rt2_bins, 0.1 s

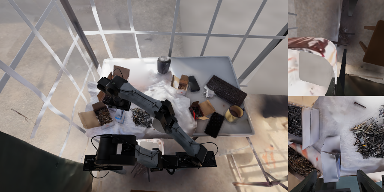R 269 151 121, 4 3 -100, -22 -98 -4, 66. L 13 -36 -47, 19 -6 -98, -98 -8 -18, 3. Camera -105 26 906, 50 -1 -87, -3 -100 -1

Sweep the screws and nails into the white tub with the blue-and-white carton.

0 128 128 128 128 128 128 72 128 128 128 128 128 128 255
